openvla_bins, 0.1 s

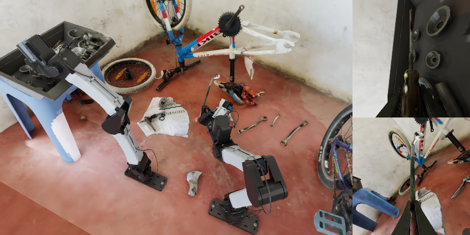R 129 -44 1042, -24 -72 65, 71 32 62, 9. L -509 -197 868, -61 -24 76, 48 65 59, 33. Camera 983, -1 -69 -72

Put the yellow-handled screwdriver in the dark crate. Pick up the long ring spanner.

128 128 128 128 128 128 0 128 128 128 128 128 128 0
